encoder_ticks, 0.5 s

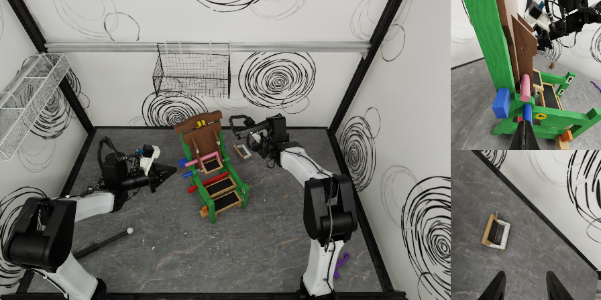R joints 10 111 83 -11 -2 -37, 537 -199 161, 76 18 -63, 54 -71 45, 42. L joints -8 97 44 34 55 2, 385 116 174, 43 -89 -17, -86 -46 24, 3. Camera -125 -53 897, 64 -1 -77, -1 -100 1
2160,3313,2996,1917,2022,1624,42,1955,3155,2543,2439,2675,2067,3

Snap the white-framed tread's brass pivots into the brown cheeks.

2212,3546,3212,1844,2022,1679,42,1955,3155,2543,2439,2675,2067,3
